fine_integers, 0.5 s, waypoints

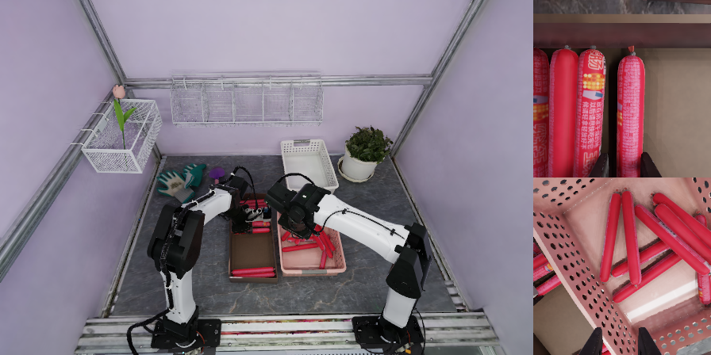R 267 -35 152, 28 -5 -96, -51 -85 -10, 28. L 335 122 23, 1 -34 -94, -100 -5 1, 25. Camera -113 67 870, 64 -1 -77, -2 -100 0
26696,-3489,15162,-29637,8494,-4521,2792,33519,12241,2327,20835,-19783,3517,2453

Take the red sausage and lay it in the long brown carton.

28732,-1527,12162,-28619,8972,-3408,2156,33075,15250,7327,20783,-19668,3565,2404
